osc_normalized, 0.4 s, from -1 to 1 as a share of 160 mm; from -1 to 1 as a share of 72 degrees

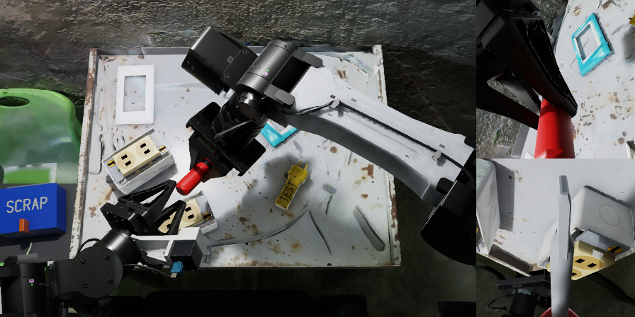R 219 73 784, -31 49 -82, -65 -73 -19, 22. L 175 112 794, 76 -56 -33, -54 -26 -80, 39. Camera -1 -8 1504, 31 4 -95, 1 -100 -3

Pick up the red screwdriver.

[0.000, 0.000, 0.000, 0.000, 0.000, 0.000, 0.78, 0.051, -0.041, -0.023, -0.005, 0.000, -0.001, 0.16]
